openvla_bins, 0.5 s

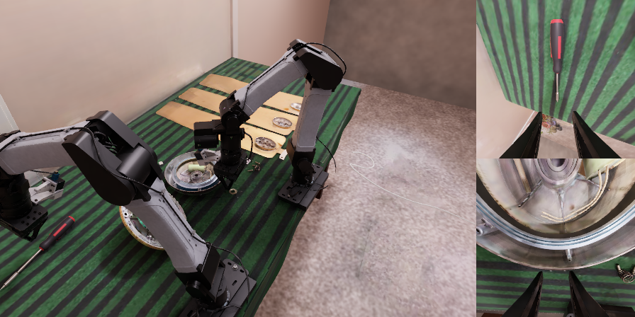R -23 73 959, -2 78 62, 43 -56 71, 40. L -489 167 713, -28 70 65, 88 46 -12, 46. Camera 700, 0 -78 -63

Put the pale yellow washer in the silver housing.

131 135 134 128 130 126 108 128 128 128 128 128 128 122
